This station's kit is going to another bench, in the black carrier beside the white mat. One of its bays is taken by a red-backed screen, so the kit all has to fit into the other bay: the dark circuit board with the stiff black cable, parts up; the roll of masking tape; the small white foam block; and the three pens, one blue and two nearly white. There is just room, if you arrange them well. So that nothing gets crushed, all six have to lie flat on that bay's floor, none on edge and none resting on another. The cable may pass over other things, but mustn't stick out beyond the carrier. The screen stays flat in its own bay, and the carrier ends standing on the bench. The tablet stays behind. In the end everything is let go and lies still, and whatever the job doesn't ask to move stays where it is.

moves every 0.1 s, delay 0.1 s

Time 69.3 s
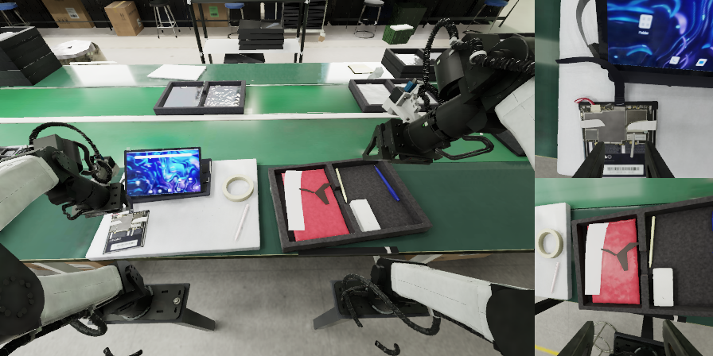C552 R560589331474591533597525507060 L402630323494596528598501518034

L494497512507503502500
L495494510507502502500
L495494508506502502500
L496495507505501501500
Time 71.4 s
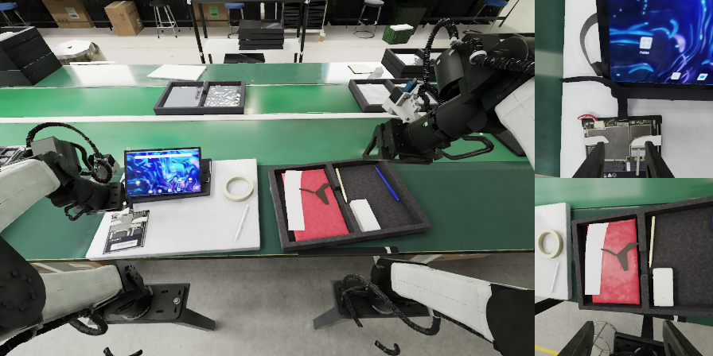C552 R560589331474591533597525507060 L399631328493594534599502515034

L497523510
L499527506
L502530501
L503530499
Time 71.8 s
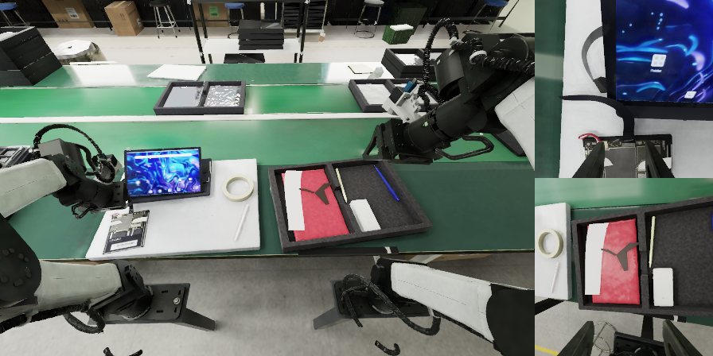C552 R560589331474591533597525507060 L398635330492593535599502515034

L503525499
L503521499
L504516498
L504514497
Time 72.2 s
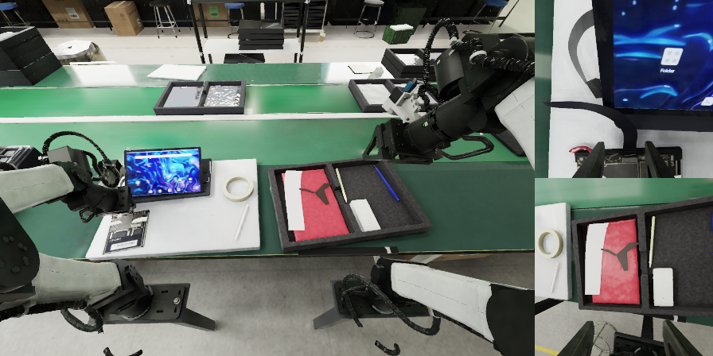C552 R560589331474591533597525507060 L397640331492593536599503516034

L505513495497499499500
L506513494497499498500
L506514493496499498500
L506513494496499498500
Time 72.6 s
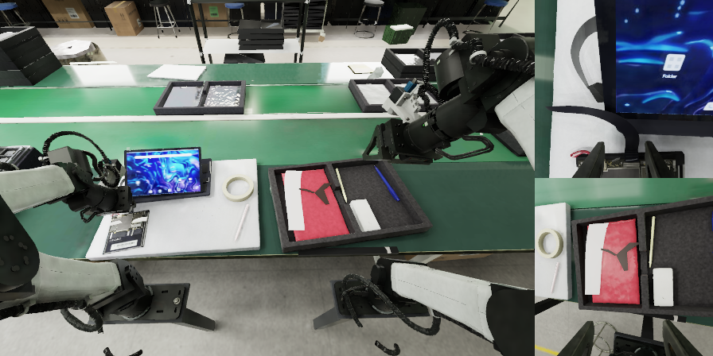C552 R560589331474591533597525507060 L397640332491593537599503516034

L505511495496500498500
L503506497
L501503498
hold
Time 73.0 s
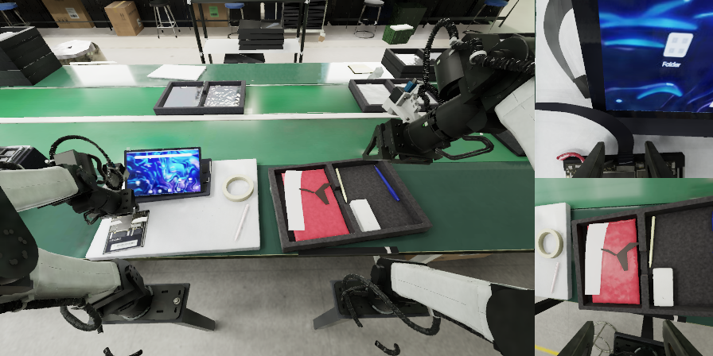C552 R560589331474591533597525507060 L398643330493594534599501516034

hold
hold
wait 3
L500500499500500501473
L500500499500500500473
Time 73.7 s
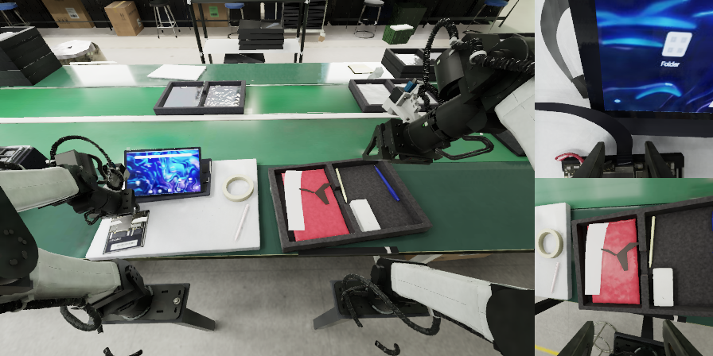C552 R560589331474591533597525507060 L399643331493594534599501516027

L500500499500500500487
L499500499500500500495
L499500499500500500495
L499500499500500500495
L500487496
L500475493
L507453488498506501490
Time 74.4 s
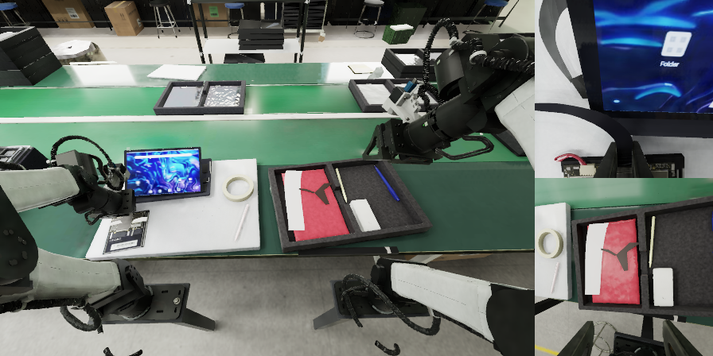C552 R560589331474591533597525507060 L399642330493594534599501516013

L512434486498512502490
L525436487495525503490
L541450483491537503490
L555473478487545502490
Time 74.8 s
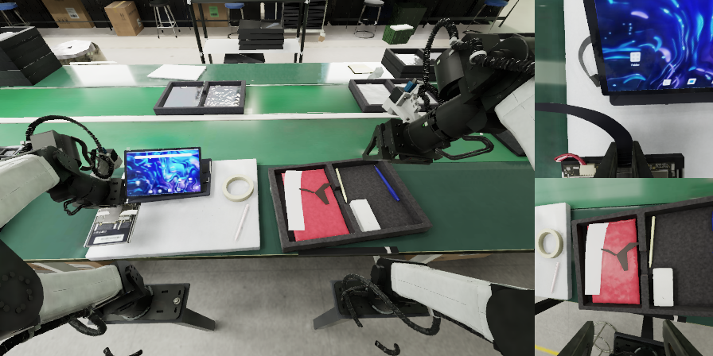C552 R560589331474591533597525507060 L402626329494593536600506503012

L557483475486549501490
L555488476490549501490
L553488481493550500490
L555492483496550498490
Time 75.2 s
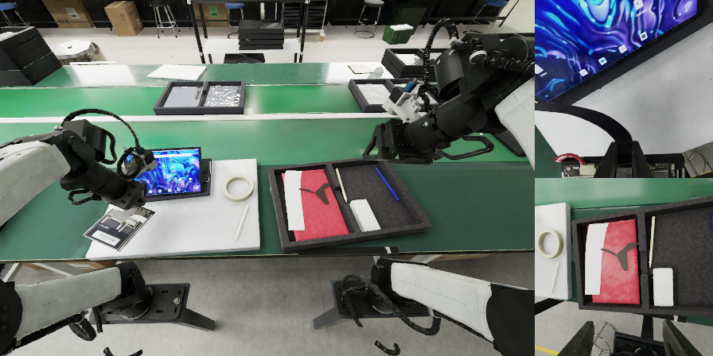C552 R560589331474591533597525507060 L422624324507598521586505449012

L556493485498550496490
L557495486499549493490
L557496486499549492490
L553497485499546491490
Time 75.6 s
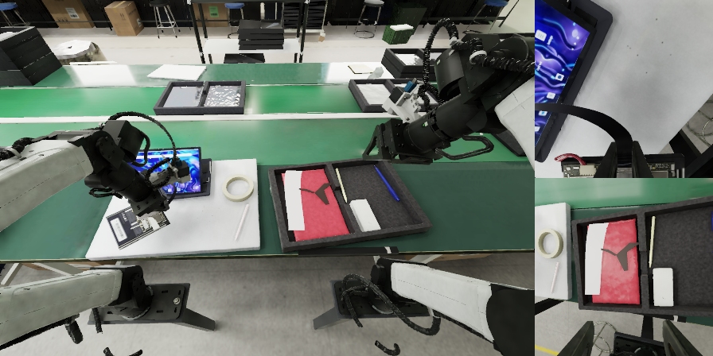C552 R560589331474591533597525507060 L439624321517598514550503413012

L550496486500543490490
L545496488501537489490
L541497491502534489490
L535503495503527490490
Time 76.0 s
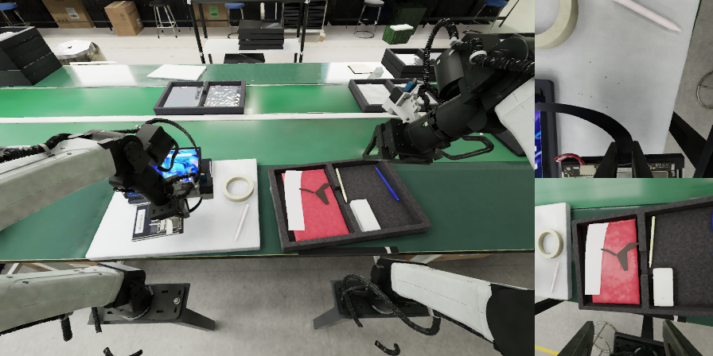C552 R560589331474591533597525507060 L451626317525597504516500401012

L530510498503522490490
L522514499502515492490
L515514499501510493490
L512506501501506494490
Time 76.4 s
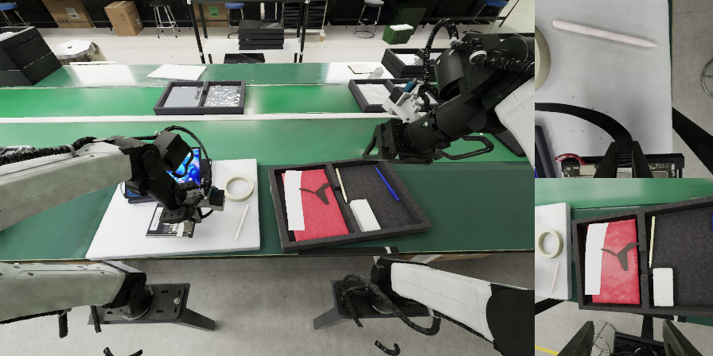C552 R560589331474591533597525507060 L457630316530595500496501400012

L510500502502504494490
L510496501501503494490
L509496499500503495490
L508496498499503495490
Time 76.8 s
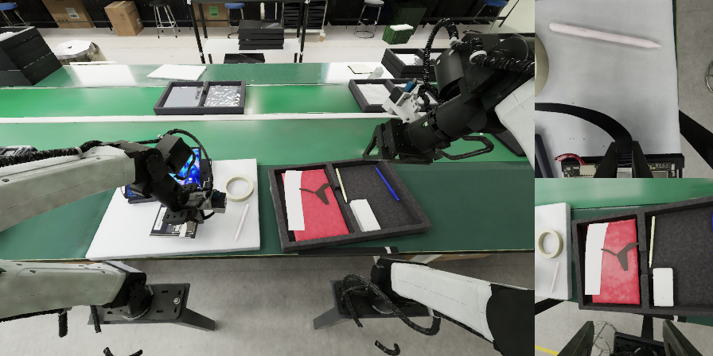C552 R560589331474591533597525507060 L458632317531595501494503400012

L508496497499502495490
L507496498499502496490
L505497499499501497490
L503497499
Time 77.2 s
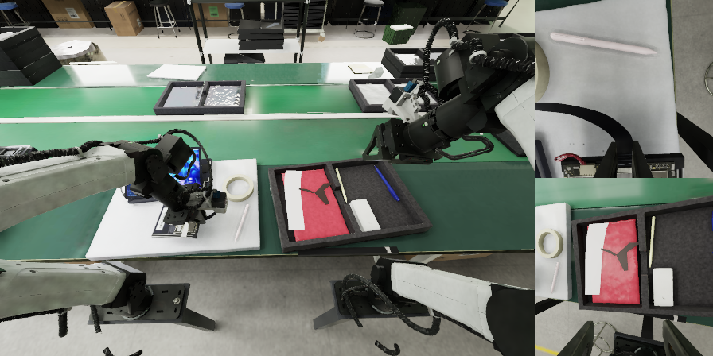C552 R560589331474591533597525507060 L460632316534594500492503400012

L501498500
hold
hold
hold
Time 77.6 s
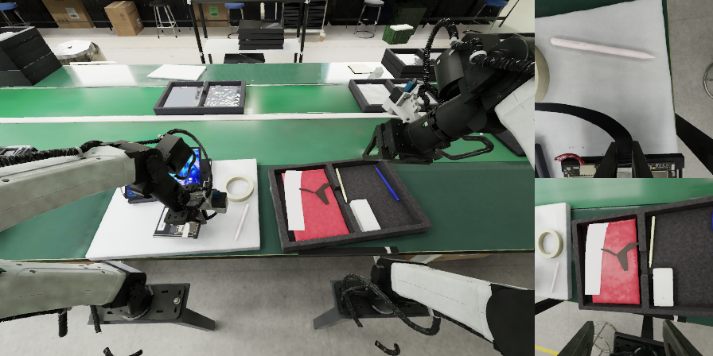C552 R560589331474591533597525507060 L460632316535594499492502400012

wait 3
L499506501
L499512501
L499519501
L499525501
L499526500
L499524501
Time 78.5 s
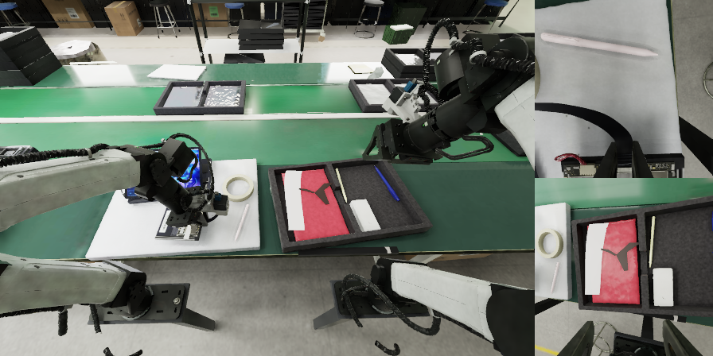C552 R560589331474591533597525507060 L460637316535594498492501400012

L500519503
L500517502
L499512502
L499509500
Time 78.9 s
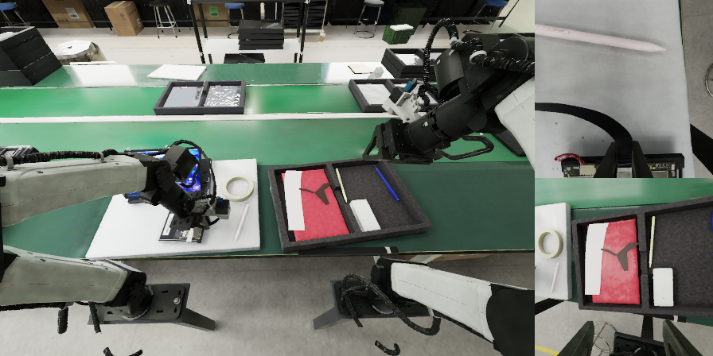C552 R560589331474591533597525507060 L460641317535594499492502400012

L499507499
L498507498
L498507497
L498507497
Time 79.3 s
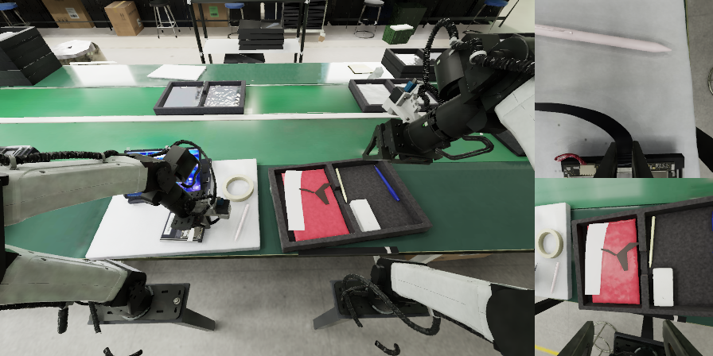C552 R560589331474591533597525507060 L461641317535594500492503400012

L498505498
L499503500
hold
hold
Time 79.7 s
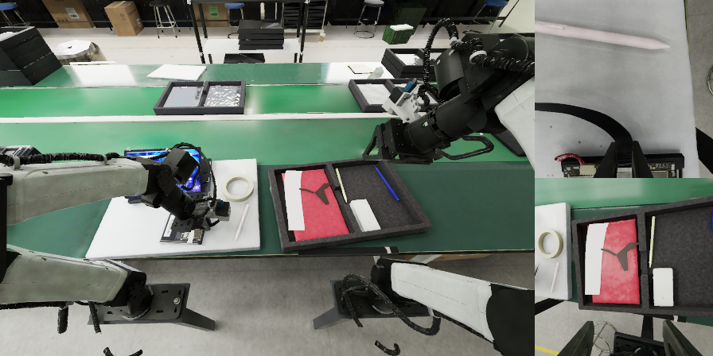C552 R560589331474591533597525507060 L460642316535594500492503400012

hold
hold
R488504504499499499500 L499500499500500501514
R476509508497498497500 L499500499500500501508
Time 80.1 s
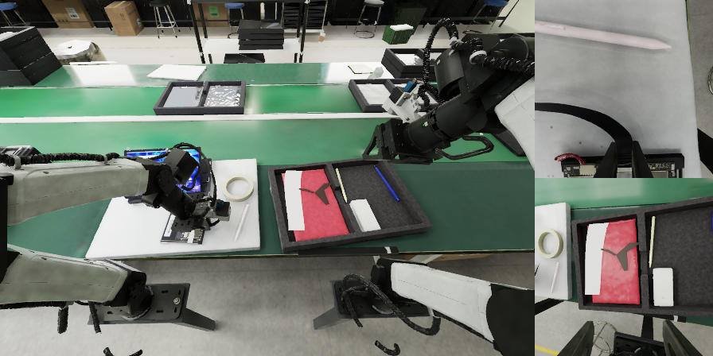C552 R559589331474591532596525508060 L460642317535594500492503400013

R458518516495497494493 L498488500500500501506
R449526523493499492493 L497475500
R441533530492501490491 L493452501500498501500
R439535534493503489494 L490431502500496501500
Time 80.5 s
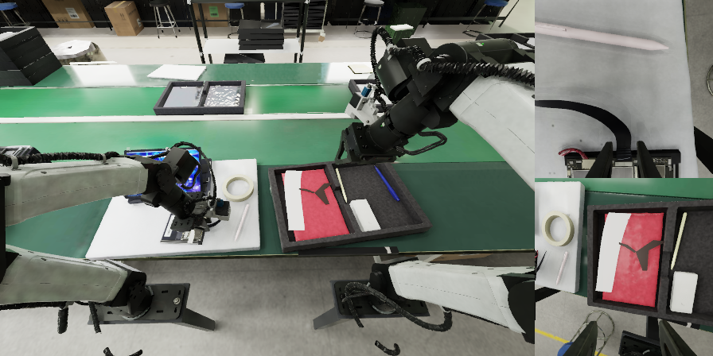C552 R540596333475595519596521520051 L461638317536593500492503400021

R437533537495504489491 L473428501498483504508
R434527539497503490494 L457436496494470506508
R433526539498502491493 L444452491490460507513
R433529536497501491500 L441460491489454506509
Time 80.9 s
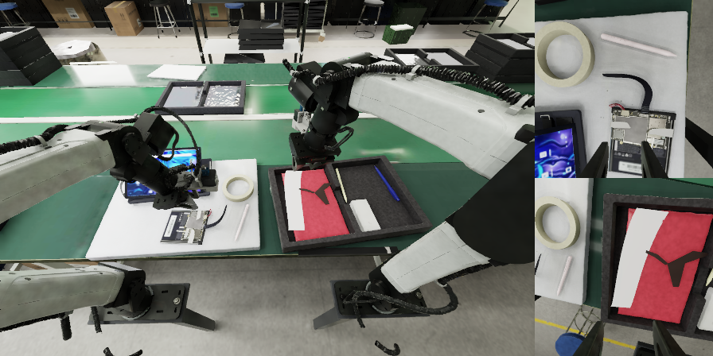C552 R519608340485599507597513522042 L454618323535593512510509401030

R439530531496501492500 L442464493490452504512
R445530526494500491500 L443464495492452502508
R456529520494500492500 L444463497494452500512
R466529513493499491500 L445463498496452498509
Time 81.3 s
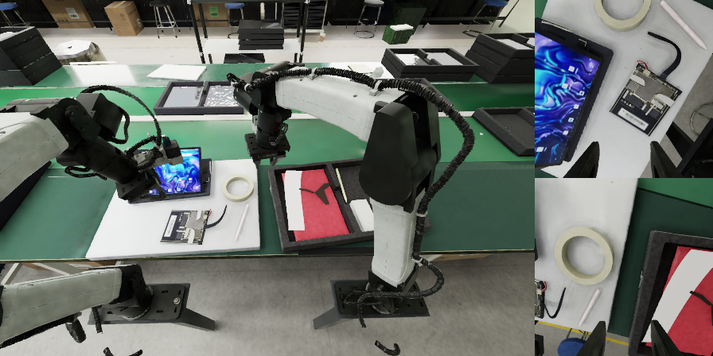C552 R493619353490599503596509526039 L432606326524594522561503421047

R482531503493500490500 L447464498498452496511
R492532499493500491500 L449466499498453494507
R502528495494501492500 L454469500499456492506
R505524496496501493500 L458472502500460491500
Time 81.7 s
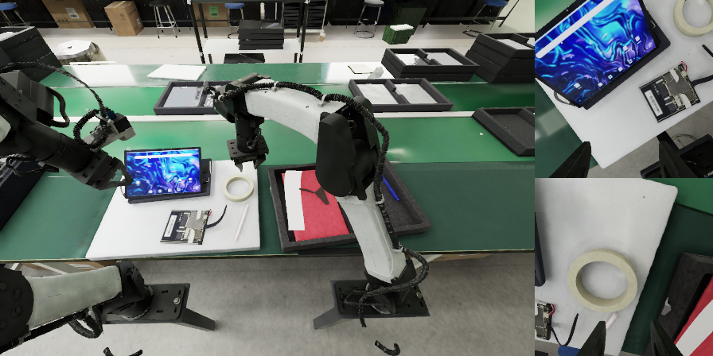C552 R486628355494600498596506528039 L415597327515593533589502454058

R506515497498501495500 L466475502501465490500
R505513497498501495500 L471477503502468489500
R505512497498501495500 L477479503502473489500
R505511498499501496500 L481482502503477490500
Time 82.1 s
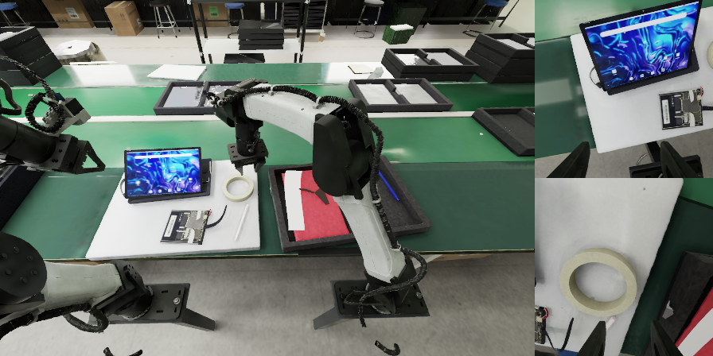C552 R486630354495600497596505528039 L400590328507592540600495492059

R504511499499501496500 L487484502503482491500
R504511498499501496500 L491486501503486493500
R504509499499501496500 L496488501502491494500
R503507499499501497500 L500491500501494496500
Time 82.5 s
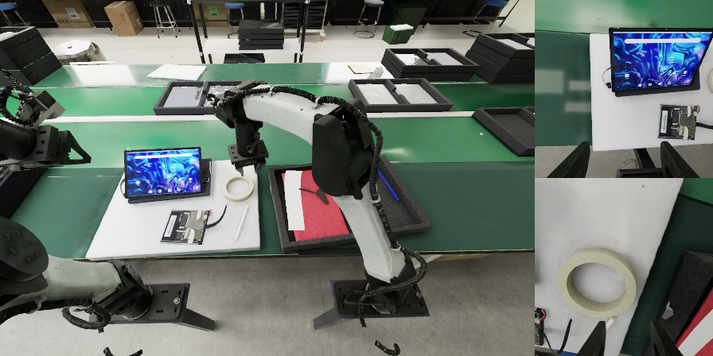C552 R487631354497600496596504527039 L395588329506590543599490507059

R503505499 L502492499501496497500
R502502500 L503493499501497497500
L503493499501498498500
L503493499
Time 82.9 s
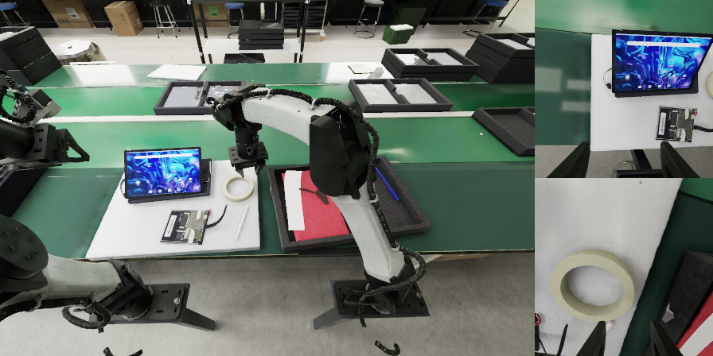C552 R487633354498600496596503526039 L395587329507590543599489509059

L502494499
L501496499
L501498499
hold
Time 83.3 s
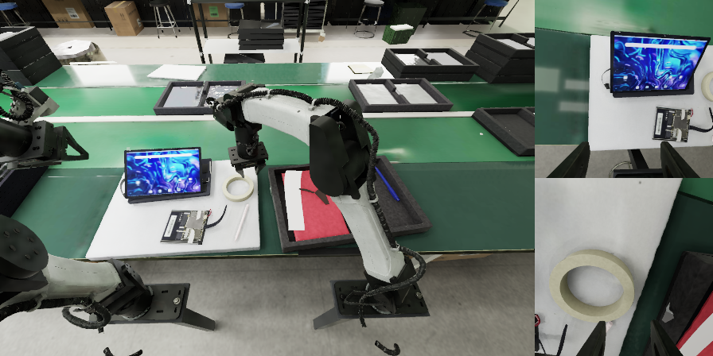C552 R487633354498600496596503526039 L396586329507590544599487510059

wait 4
R502505501
R503510503
R503517503
R502522504
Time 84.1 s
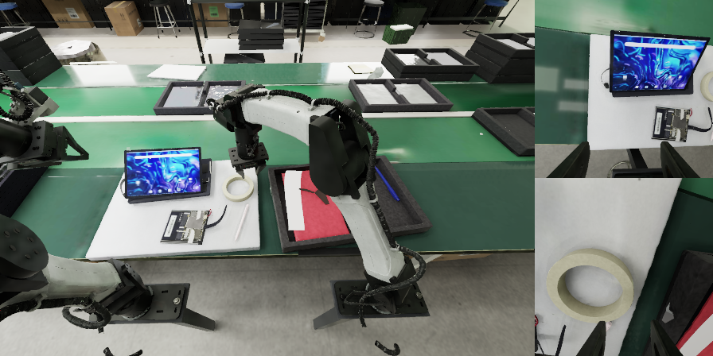C552 R488634353500600494596502526039 L396586329508590543599487510059

R499524505
R496523507503500502500
R495520508503499503500
R495518509503500503500
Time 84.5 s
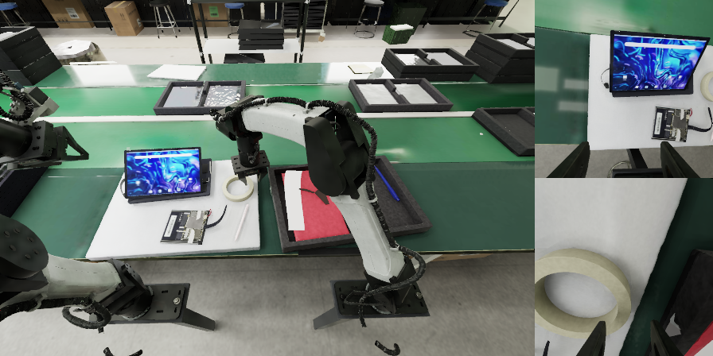C552 R489641352501600493596500526039 L396586329508590543599487510059

R496515509503500503500
R496512508503500503500
R497508508503500502500
R497505508503500502500
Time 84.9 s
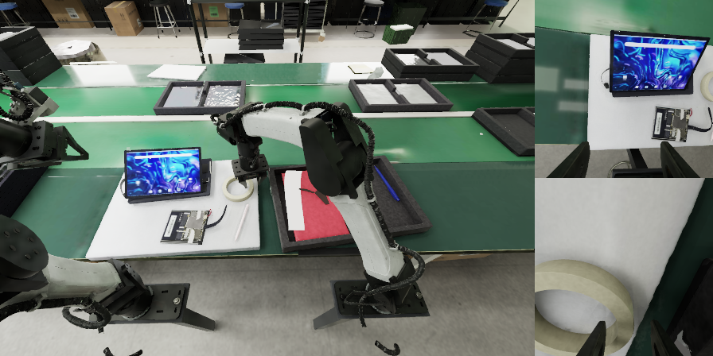C552 R489644352501600493596501526039 L396586329508590544599487510059

R497504507502500502500
R498503507502500502500
R498503507502500502500
R498502506502500502500
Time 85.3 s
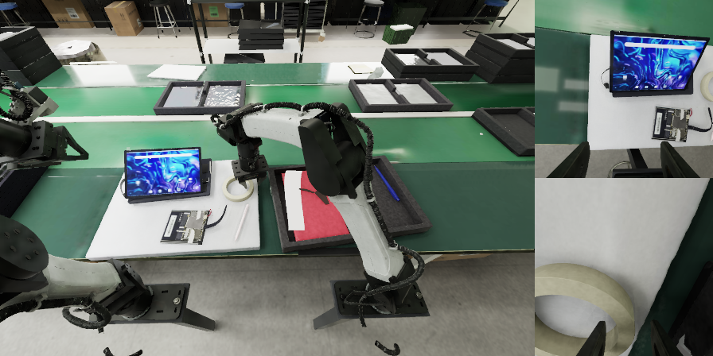C552 R488645353501600494596501526039 L396586329508590544599487510059

R498502505
R499502503
R500501502
hold
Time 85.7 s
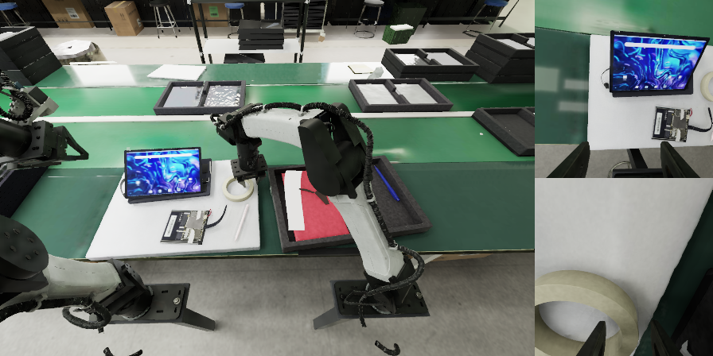C552 R487645354499600496596502526039 L396586329508590544599487510059

hold
hold
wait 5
R501500499500499500469
R501500499500499500469
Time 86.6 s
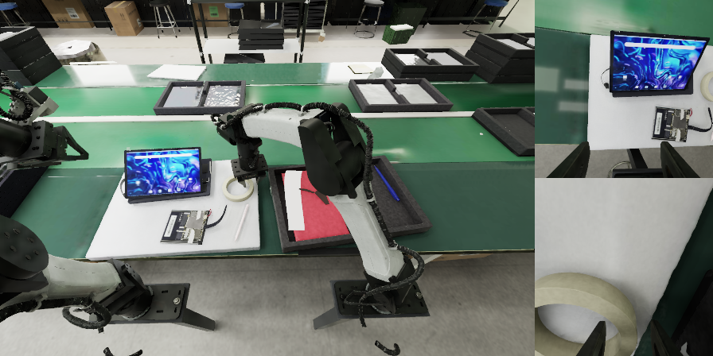C552 R487646354499600495597502526023 L396586329508590544599487510059

R500500500500499500485
R500499500500500500493
R500499500500500500493
R500499500500500500493
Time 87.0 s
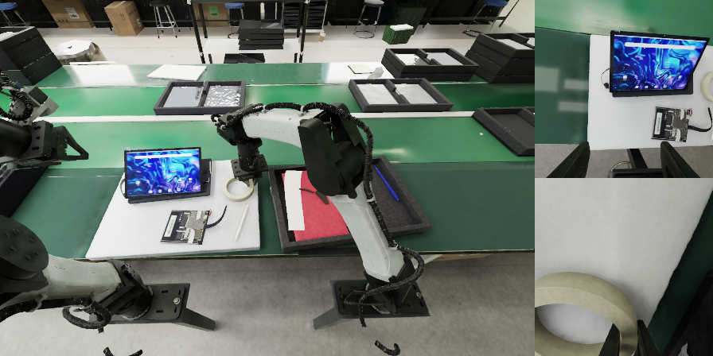C552 R487646354499600495596502526015 L396586329508590544599487510060

R501486500
R503472499500499500490
R521456497500493500490
R539442495501487500490
R564439492501480501490
R579439489502475502490
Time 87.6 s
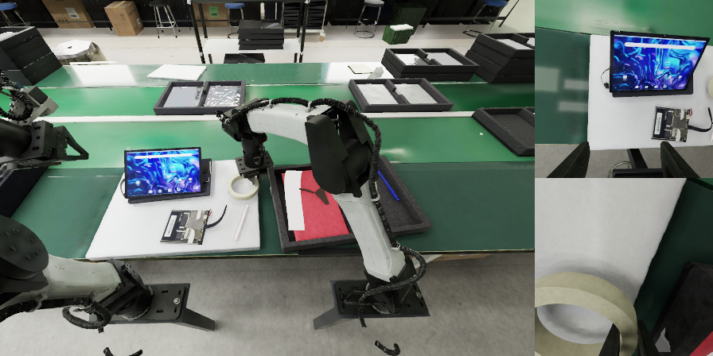C552 R497639354501600493594501535015 L396586329508590544599487510060

R586450487503470502490
R586463486503466501490
R583476486502464501490
R581483489503463502490
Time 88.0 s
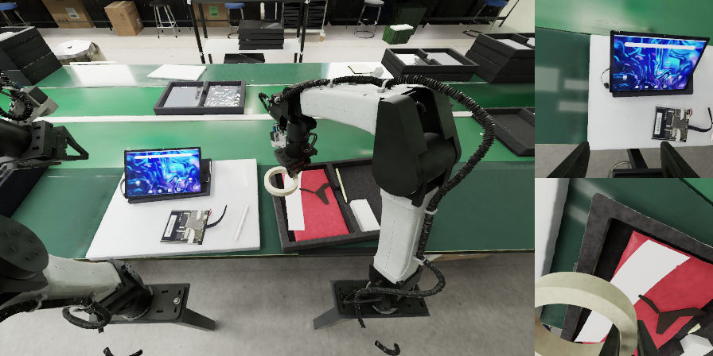C552 R528629349503600492583502556015 L396586329508590544599487510060

R580487492504462503490
R579488494506462503490
R578489495507461503490
R577489496507460502490
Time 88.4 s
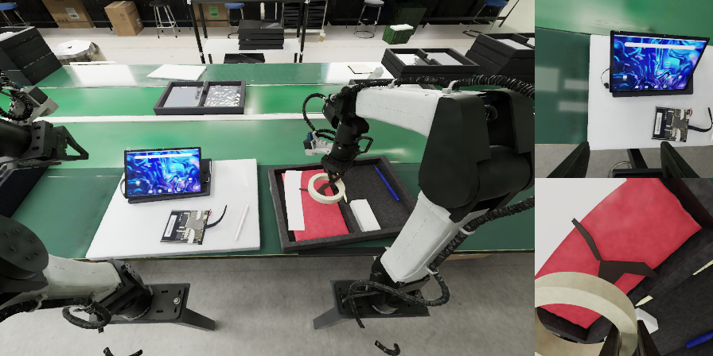C552 R557629345503599490563506577015 L396586329508590544599487510060

R573490496507461502490
R568490497507462501490
R559491497506465501490
R552491498506468501490
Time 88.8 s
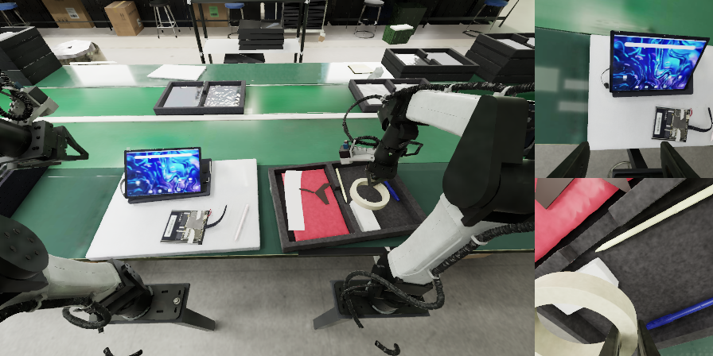C552 R580630343503600492542506590015 L396586329508590544599487510060

R538499500505473500490
R527508502505479500490
R513513505504485500490
R505517504503490501490
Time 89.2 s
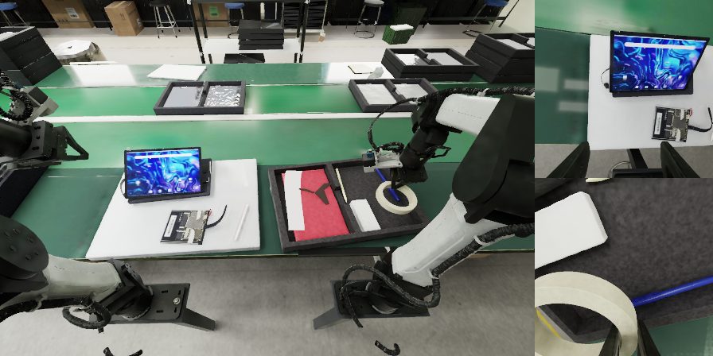C552 R594631342504600496522503598015 L396586329508590544599487510060

R501510504503494501490
R500503505503496500490
R499498505503498500490
R499497504
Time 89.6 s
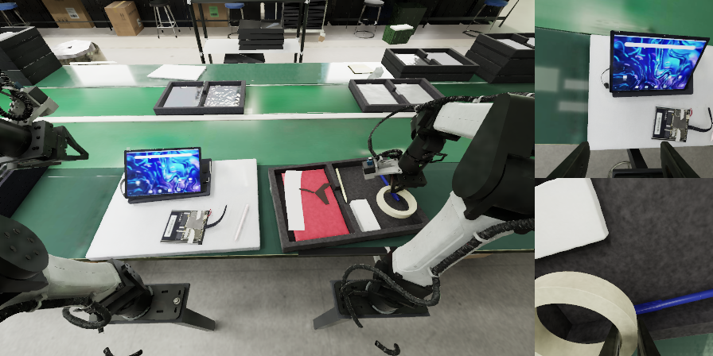C552 R595635342505600497515503599015 L396586329508590544599487510060

R498497503
R497497502
R498497502
R498497502
R499497502
R499497502
R499497502
R499497502
R499497501
R499497501
R499497501
R500498501
R500498501
R499504499
R497510498500499500490
R499518495
R501523492
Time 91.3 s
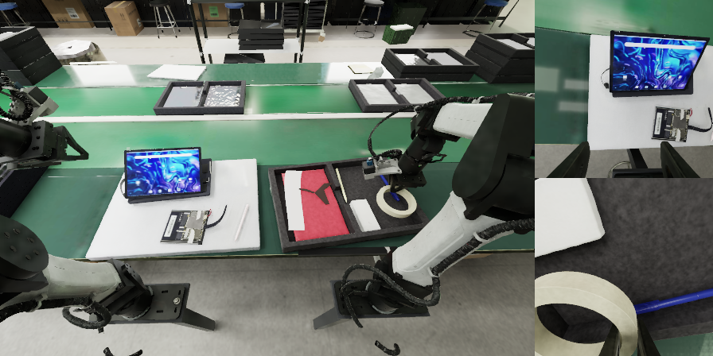C552 R595636342505600498515502599015 L396586329508590544599487510060

R502523493
R504521495
R504519497
R504518497
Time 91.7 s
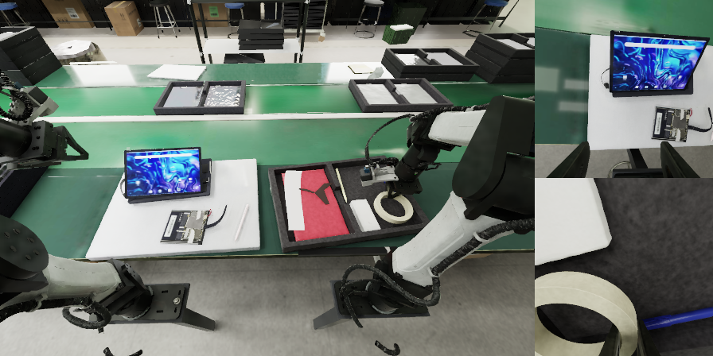C552 R595641340505600498514501599015 L396586329508590544599487510060

R502514497
R502512497
R501511496
R501511494
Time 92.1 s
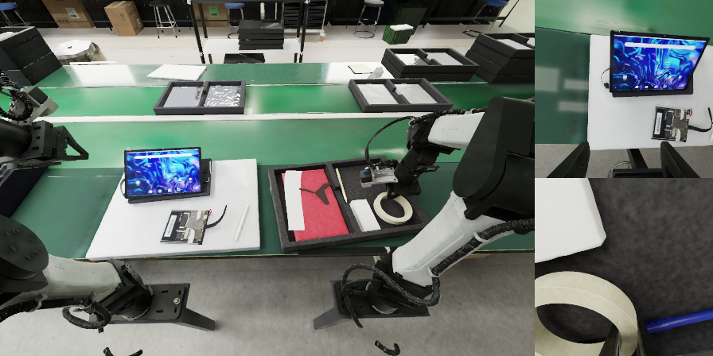C552 R596643341506600500513499599015 L396586329508590544599487510060

R500511494497501501490
R500511493497501501490
R500510494497500501490
R500507496
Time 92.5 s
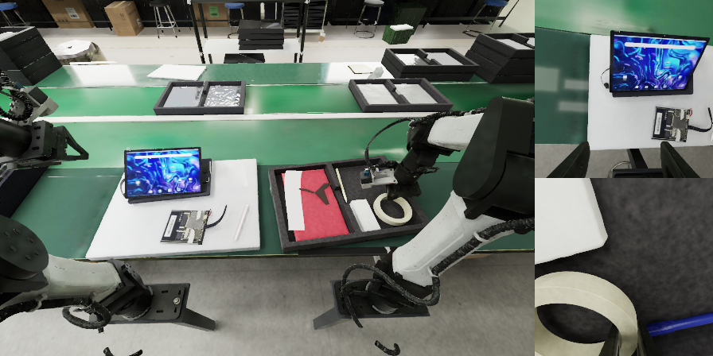C552 R596644340506600499514500599015 L396586329508590544599487510060

R500504499
hold
hold
hold
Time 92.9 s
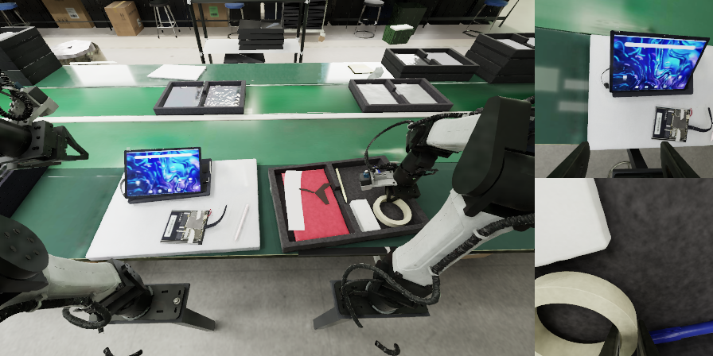C552 R596645340505600498514501599015 L396586329508590544599487510060

hold
R500500499500500500514
R500500499500500500507
hold
hold
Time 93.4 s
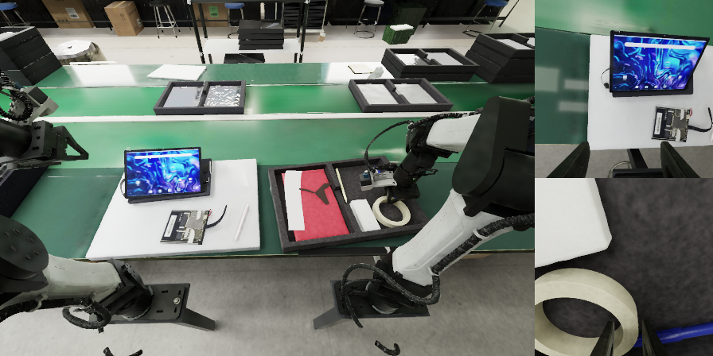C552 R596646340505600498514502599022 L396586329508590544599487510060

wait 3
R500486504
R500473507
R485456507500507500500
R469443505500513500500
